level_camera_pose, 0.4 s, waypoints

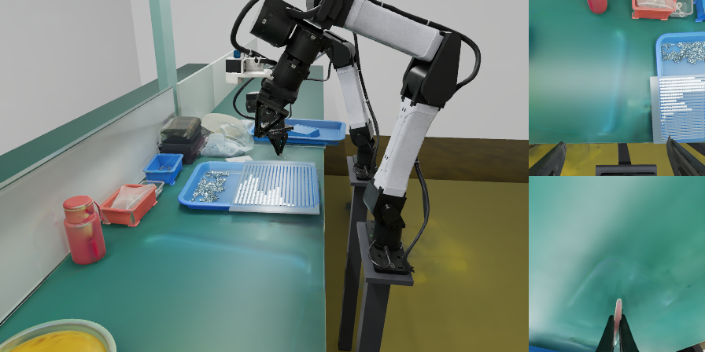R 51 502 1321, 9 99 -9, 87 -4 50, 4. L -4 225 750, -46 89 7, 13 -2 99, 92. Camera 527, 0 41 91, 100 0 0
R513626580509599491587496550004 L499556437454589507513498599092

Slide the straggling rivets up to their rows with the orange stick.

R513628578509599486586499551000
